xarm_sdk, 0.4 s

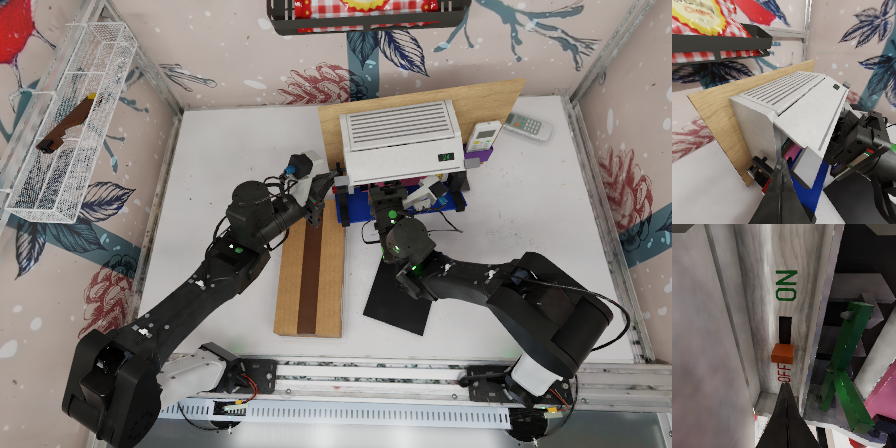R 393 -20 229, 97 18 15, 15 2 -99, 0. L 356 70 246, 69 -71 -16, -72 -69 -1, 0. Camera 0 5 853, 39 8 -92, 3 -100 -8
right.set_servo_cartesian([392.9, -20.4, 229.2, -81.3, -0.4, -79.8])
right.set_gripper_position(0)
left.set_servo_cartesian([356.0, 70.4, 246.1, -177.4, -81.1, -48.7])
left.set_gripper_position(0)

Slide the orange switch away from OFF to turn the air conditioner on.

right.set_servo_cartesian([402.7, -26.2, 233.5, -80.3, 0.1, -79.0])
left.set_servo_cartesian([347.2, 62.9, 237.4, -180.8, -80.1, -48.4])
